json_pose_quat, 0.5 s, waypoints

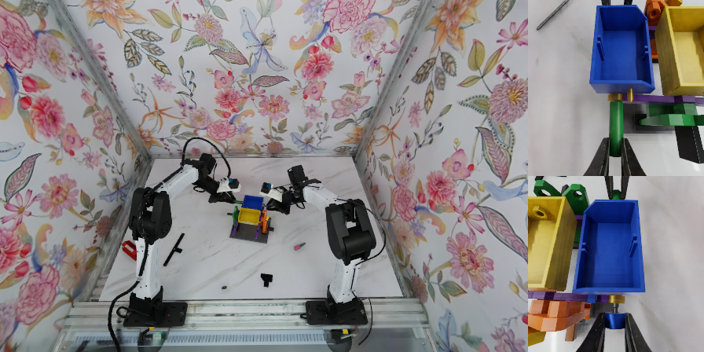R 376 -88 100, 12 69 -71, 98 -18 -1, 18. L 405 71 102, -12 -67 -73, -98 17 0, 12. Camera -120 -61 901, 64 0 -77, -1 -100 0
{"right": {"position": [0.376, -0.088, 0.100], "rotation": [0.245, -0.712, -0.591, -0.289], "gripper": 0.018}, "left": {"position": [0.405, 0.071, 0.102], "rotation": [0.281, 0.597, -0.713, 0.238], "gripper": 0.012}}

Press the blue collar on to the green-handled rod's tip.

{"right": {"position": [0.378, -0.081, 0.100], "rotation": [0.249, -0.708, -0.593, -0.293], "gripper": 0.000}, "left": {"gripper": 0.000}}
